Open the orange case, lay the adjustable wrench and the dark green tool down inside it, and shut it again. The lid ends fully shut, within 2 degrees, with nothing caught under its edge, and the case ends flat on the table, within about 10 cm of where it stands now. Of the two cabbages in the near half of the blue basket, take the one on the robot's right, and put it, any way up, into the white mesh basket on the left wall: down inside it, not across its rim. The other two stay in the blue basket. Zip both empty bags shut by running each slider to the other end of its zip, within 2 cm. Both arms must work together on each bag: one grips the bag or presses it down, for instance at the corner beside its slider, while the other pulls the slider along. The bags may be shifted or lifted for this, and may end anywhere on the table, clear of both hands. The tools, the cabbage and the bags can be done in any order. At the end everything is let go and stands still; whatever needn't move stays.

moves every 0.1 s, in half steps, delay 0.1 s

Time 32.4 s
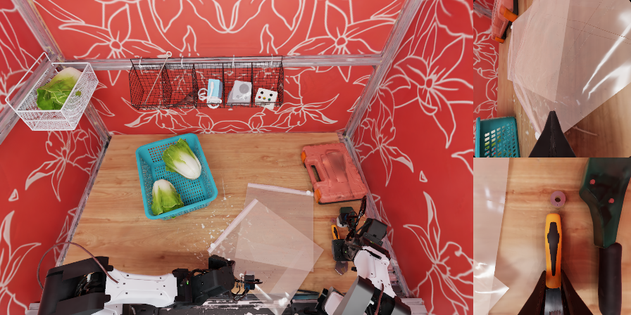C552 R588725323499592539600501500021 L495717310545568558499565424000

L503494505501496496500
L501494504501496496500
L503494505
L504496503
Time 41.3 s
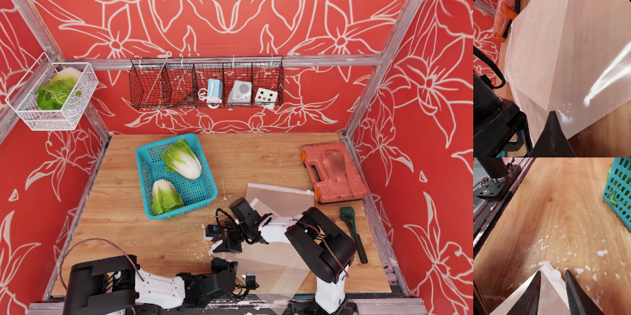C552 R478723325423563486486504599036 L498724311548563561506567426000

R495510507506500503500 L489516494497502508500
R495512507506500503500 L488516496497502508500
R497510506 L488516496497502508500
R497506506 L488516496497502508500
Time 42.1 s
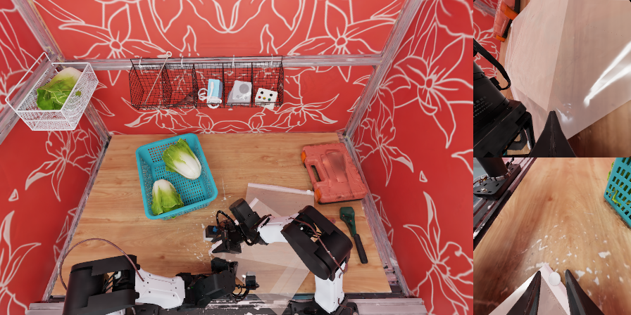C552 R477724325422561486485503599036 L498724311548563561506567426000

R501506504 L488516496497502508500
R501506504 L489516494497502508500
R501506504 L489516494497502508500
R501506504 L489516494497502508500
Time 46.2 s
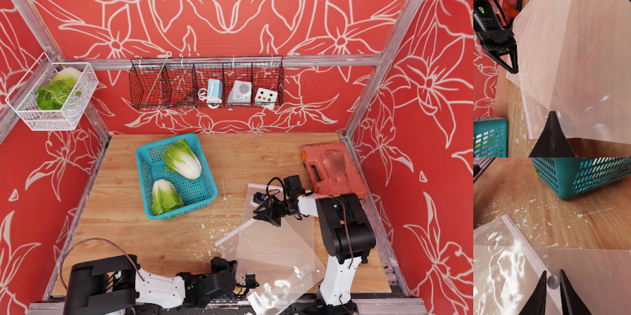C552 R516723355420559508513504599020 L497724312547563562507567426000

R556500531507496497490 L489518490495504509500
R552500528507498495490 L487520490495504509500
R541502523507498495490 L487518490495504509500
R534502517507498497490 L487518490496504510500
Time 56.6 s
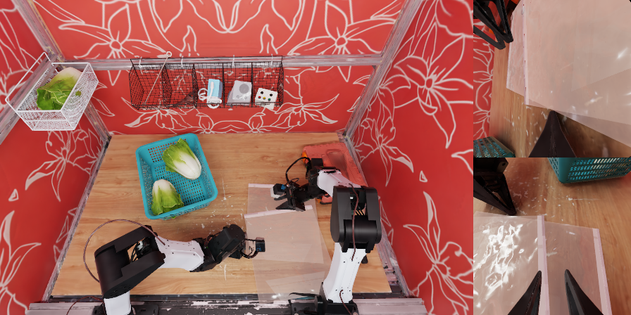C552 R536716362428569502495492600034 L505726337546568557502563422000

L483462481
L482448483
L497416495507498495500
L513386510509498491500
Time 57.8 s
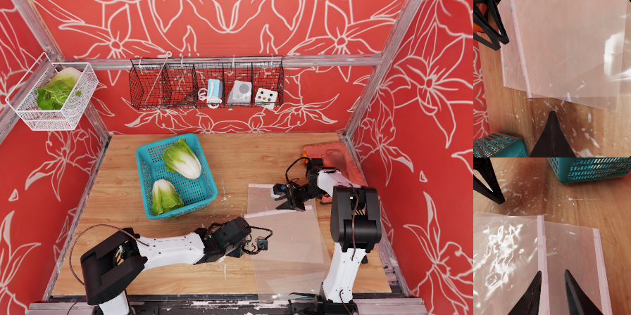C552 R536717362428569502495492600034 L504719334536581547492553416000

L575428566525496469500
L575428566527496468500
L571422564527496468500
L566418559530496466500
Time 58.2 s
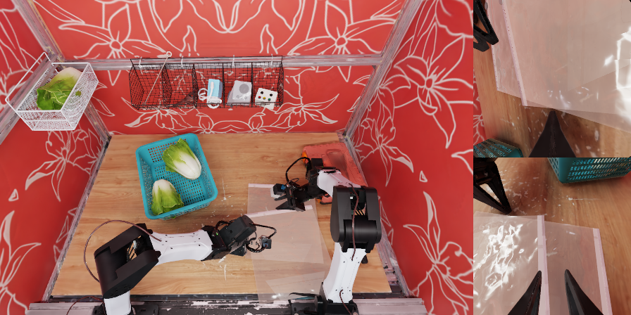C552 R536717362428569502495492600034 L506724336533582546491551414000

L566414559530496464500
L564418556530496464500
L562422556530496464500
L559426554530496466500
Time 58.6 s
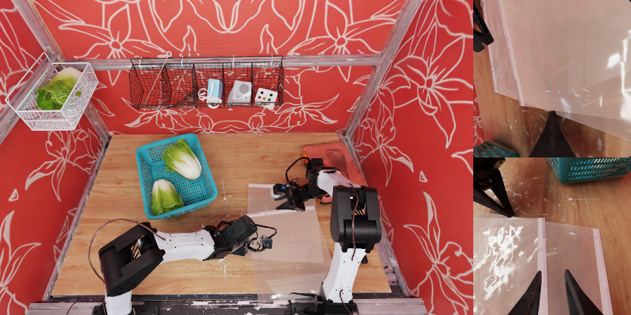C552 R536717362428569502495492600034 L507725337534582546491551415000

L555432551528496466500
L551432550527496468500
L549432548527496470500
L546432545525496471500
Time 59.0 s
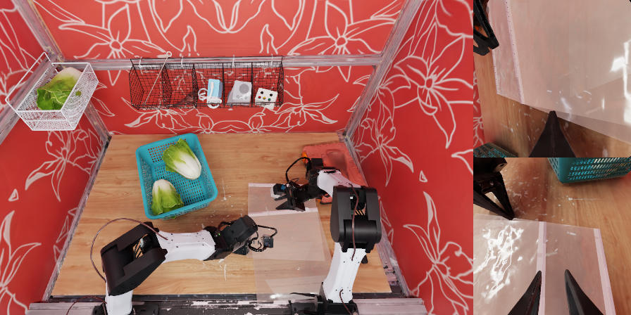C552 R536717362428569502495492600034 L509725338536580547493553415000

L544432545524496473500
L544432545524496473500
L544432545524496473500
L544432543524498473500
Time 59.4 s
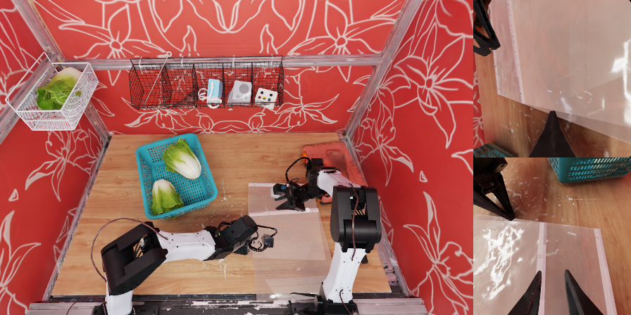C552 R536717362428569502495492600034 L509725338537580548494554416000

L543436539522498475500
L540440532520498477500
L535448526515500480500
L528458518513500484500
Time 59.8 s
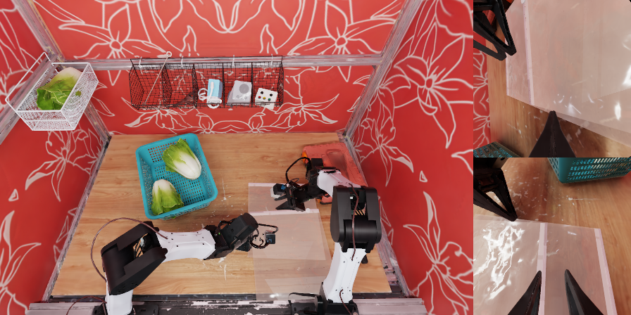C552 R536717362428569502495492600034 L512721341540575553497558419000

L519470511508500487500
L511480506505500493500
L506486503
L502490500
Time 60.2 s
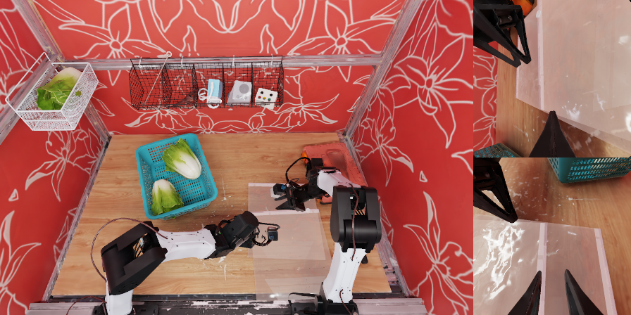C552 R536717362428569502495492600034 L514718343544571556500562421000

L500492498
L500494498
L500494498
L500494498
L500494498
L500496498
hold
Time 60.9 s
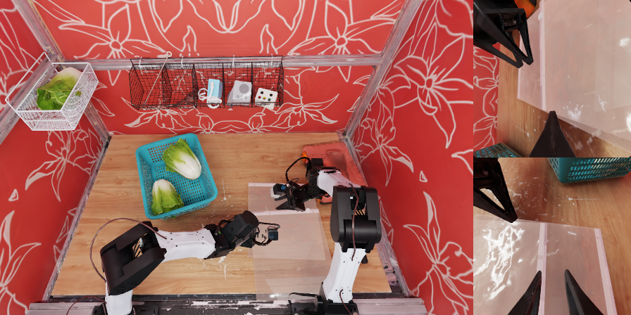C552 R536717362428569502495492600034 L515717343545570556501562422000

hold
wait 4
L509506505
L520510513
L526516516
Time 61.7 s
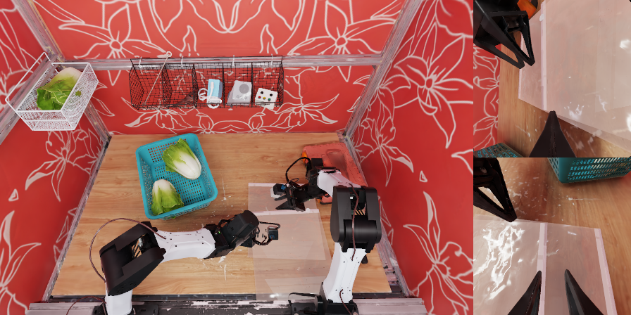C552 R536717362428569502495492600034 L516716344545569556501563422000

L524536514
L507564505495500507500
L498576500493500509500
L496572497495500507500
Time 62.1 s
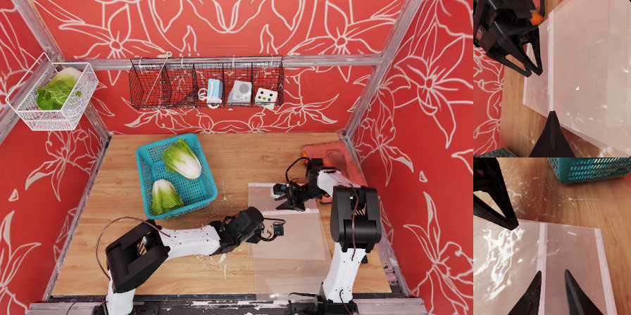C552 R536717362428569502495492600034 L520715346546568557502563423000

L496568497495500505500
L494568497
L493572495495500505500
L491566495495500505500
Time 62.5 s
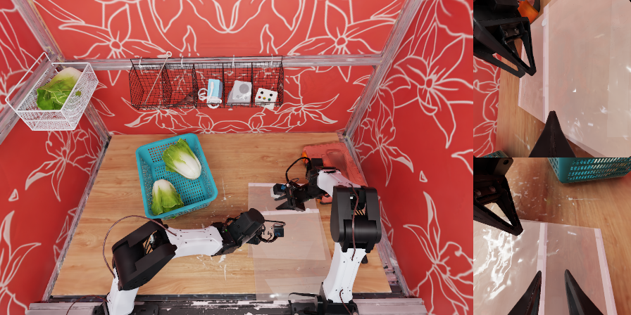C552 R536717362428569502495492600034 L520719347546568557502563423000

L489560494495500505500
L489552494495500505500
L489548492495500505500
L472548488495500505500
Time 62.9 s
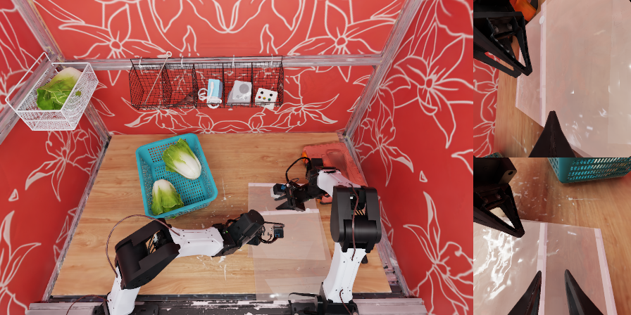C552 R536717362428569502495492600034 L520721347547568557503564423000

L450550482495500507500
L437544478495500507500
L434524482
L426526479495500507500
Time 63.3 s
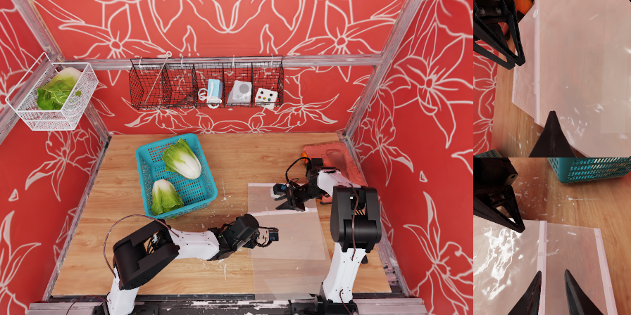C552 R536717362428569502495492600034 L515724345546567558503564423000

L427524477493502507500
R489498504 L429524475493502507500
R480498511 L429524473493504507500
R469498515 L431524473493504507500
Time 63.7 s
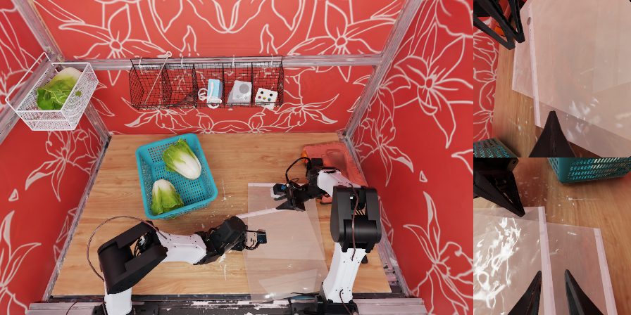C552 R536717363428569502495492600034 L505724343546567559504564423000

R463498519 L433520474495504507500
R459498516 L433520474495504505500
R461498516 L433520474495504505500
R474500512 L453518479495504505500
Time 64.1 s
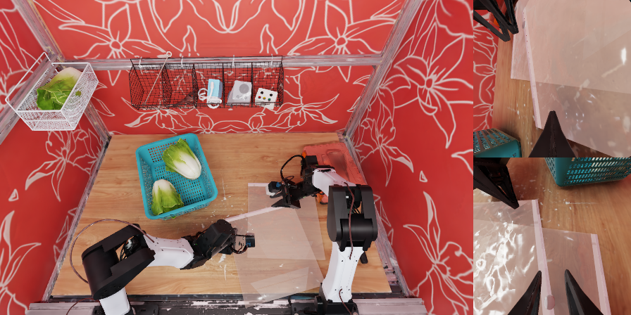C552 R532716365428569502495492599034 L496724340545567559504564423000

R476500512 L457518479493504505500
R476500512 L461518480493504505500
R474500512 L455518479493504505500
R478500509 L464518482495504505500
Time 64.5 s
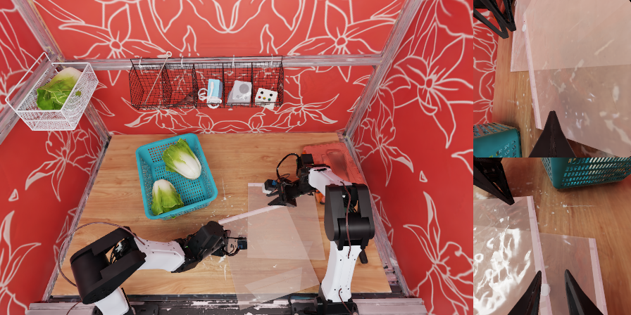C552 R529716367428569502495492600034 L490724339545567558504564423000

R481500507 L470518483495504505500
R483500507 L472518484495504505500
R483500507 L470518483493504505500
R483500507 L468518483493504505500
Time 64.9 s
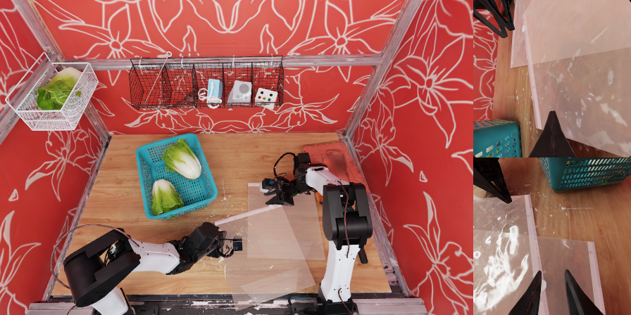C552 R527716368428569502496492600034 L487724338546567558504564423000

R483500507 L470518483493502505500
R483500507 L471518481495502505500
R485500506 L476518482495502505500
R489500504 L480518485495504505500
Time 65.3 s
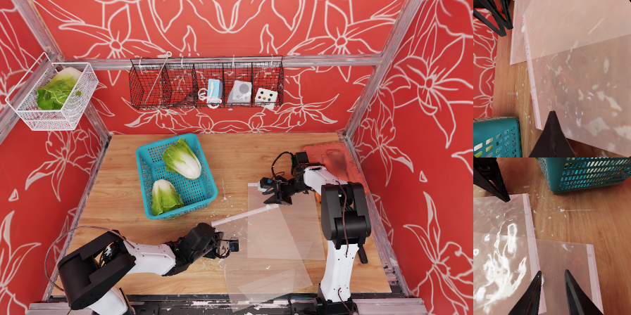C552 R525716368428569502496492600034 L484724337546567558504564423000

R491500505 L484518487493502505500
R491502503 L485518490493502505500
R491502503 L485518490493502505500
R492502501 L486518488493502505500
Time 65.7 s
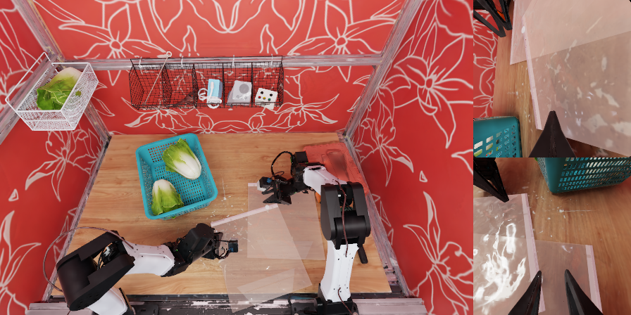C552 R525716369428569502496492600034 L484724337546567558503564423000

R494502501 L486518488495502505500
L488516488495502505500
L489516490495502505500
L491516491495502505500
